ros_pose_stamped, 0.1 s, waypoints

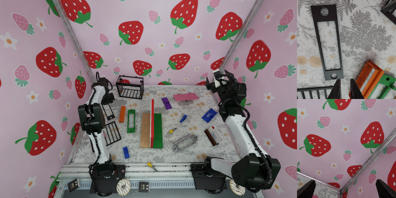R 418 -334 423, 100 1 10, -5 -82 57, 92. L 456 363 111, 21 4 -98, 40 -91 4, 14. Camera -117 65 878, 62 -1 -78, -1 -100 0
right_pose: {position: {x: 0.4184, y: -0.3340, z: 0.4230}, orientation: {x: 0.640, y: 0.203, z: 0.708, w: 0.218}}
right_gripper: {position: 0.0918}
left_pose: {position: {x: 0.4559, y: 0.3628, z: 0.1113}, orientation: {x: 0.973, y: 0.207, z: 0.106, w: 0.000}}
left_gripper: {position: 0.0144}

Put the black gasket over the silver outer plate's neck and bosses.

right_pose: {position: {x: 0.4184, y: -0.3340, z: 0.4229}, orientation: {x: 0.644, y: 0.202, z: 0.706, w: 0.215}}
left_pose: {position: {x: 0.4549, y: 0.3814, z: 0.0882}, orientation: {x: 0.973, y: 0.204, z: 0.110, w: -0.005}}
left_gripper: {position: 0.0796}
